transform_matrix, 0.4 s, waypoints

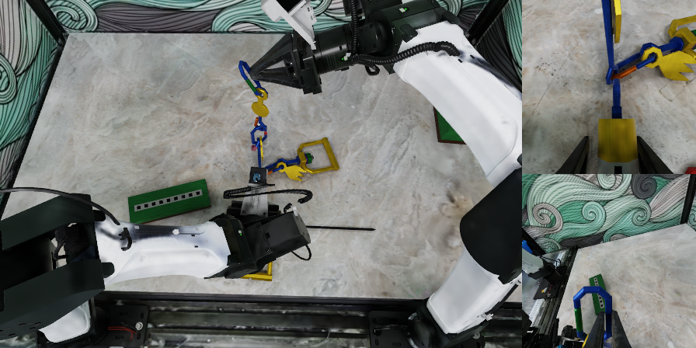R 362 0 295, -8 94 -32, 97 0 -26, 6. L 237 10 29, 72 -2 -69, -7 -100 -4, 43. Camera -2 -18 698, 42 3 -91, 2 -100 -2
right matrix: 0.243 0.967 -0.084 0.362 0.333 -0.002 0.943 0.000 0.911 -0.256 -0.323 0.295; gripper: 0.006
left matrix: 0.689 -0.072 0.721 0.237 -0.080 -0.997 -0.023 0.010 0.720 -0.042 -0.693 0.029; gripper: 0.043

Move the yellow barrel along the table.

right matrix: 0.244 0.966 -0.084 0.362 0.334 -0.002 0.943 0.000 0.910 -0.258 -0.323 0.295; gripper: 0.000
left matrix: 0.689 -0.082 0.720 0.236 -0.056 -0.997 -0.060 0.004 0.723 0.002 -0.691 0.040; gripper: 0.044
